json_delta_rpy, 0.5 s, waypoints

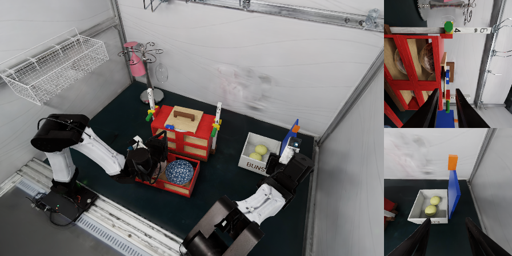R 396 -403 194, 91 4 -42, 5 -100 2, 66. L 306 43 183, 99 16 0, -1 1 100, 31. Camera -134 -299 817, 61 30 -73, 44 -90 0

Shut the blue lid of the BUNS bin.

{"right": {"position": {"x": 42.2, "y": 3.7, "z": -22.3}, "rotation": {"roll": 0.2, "pitch": 0.6, "yaw": -0.3}}, "left": {"position": {"x": 27.9, "y": 3.2, "z": -0.1}, "rotation": {"roll": 0.4, "pitch": -0.4, "yaw": -0.2}}}
